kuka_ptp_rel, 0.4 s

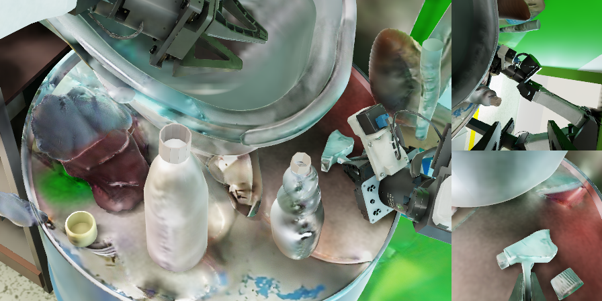R joints -9 124 51 25 -40 -41, 446 -187 28, 61 56 -57, 72 -69 8, 8. L joints -13 104 83 -30 60 -42, 391 -11 273, 11 -91 -39, 3 -39 92, 50. Camera -116 -36 784, 58 3 -81, 18 -98 10

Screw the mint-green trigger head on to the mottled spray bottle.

R: PTP_REL {A1 -1.92, A2 -7.76, A3 -3.45, A4 -4.57, A5 -3.25, A6 1.18}
R: GRIP(0.0)
L: PTP_REL {A1 -0.73, A2 1.89, A3 4.83, A4 -3.28, A5 -3.35, A6 0.86}
